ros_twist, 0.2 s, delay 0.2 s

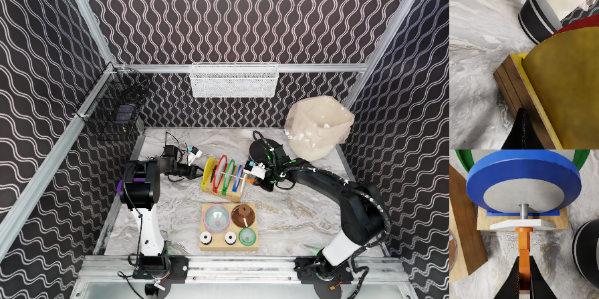R 317 -70 93, 21 52 -83, 94 -33 3, 10. L 395 166 49, 17 -85 -50, -62 -49 61, 0. Camera -130 56 870, 63 1 -77, 1 -100 -1

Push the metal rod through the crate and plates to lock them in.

right_twist: {linear: {x: 0.000, y: -0.001, z: 0.002}, angular: {x: -0.21, y: -0.60, z: 0.00}}
right_gripper: {position: 0.000}
left_twist: {linear: {x: 0.000, y: 0.001, z: -0.002}, angular: {x: 0.02, y: 0.00, z: 0.00}}
left_gripper: {position: 0.000}
